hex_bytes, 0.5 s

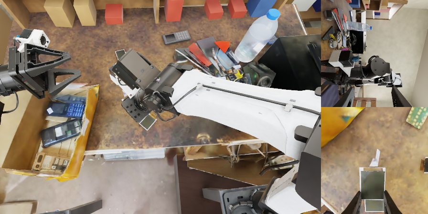R -50 528 213, -32 92 21, 68 7 73, 33. L -176 352 228, 96 0 28, -1 -100 3, 57. Camera 590, 4 93 37, 100 -4 0

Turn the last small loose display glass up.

7CC7FF8AB7D3798764ACB8008008008038007F262A
